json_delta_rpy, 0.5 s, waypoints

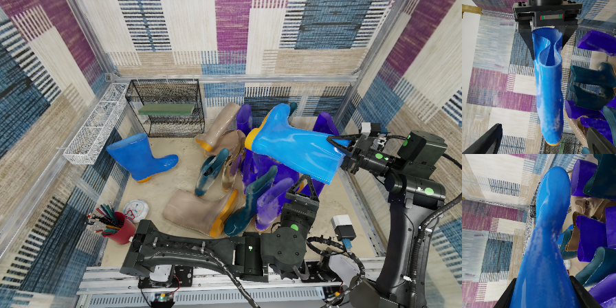R 249 -233 463, 68 72 -14, 10 -28 -96, 48. L 115 -123 452, 90 -43 5, -2 -14 -99, 81. Camera -116 62 876, 63 -2 -77, -3 -100 0

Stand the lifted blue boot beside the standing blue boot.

{"right": {"position": {"x": -1.8, "y": 1.9, "z": 4.6}, "rotation": {"roll": -0.3, "pitch": -1.4, "yaw": 0.9}, "grip": 0.09}, "left": {"position": {"x": 51.9, "y": -45.2, "z": 5.6}, "rotation": {"roll": 0.2, "pitch": 1.9, "yaw": 3.6}, "grip": 0.87}}
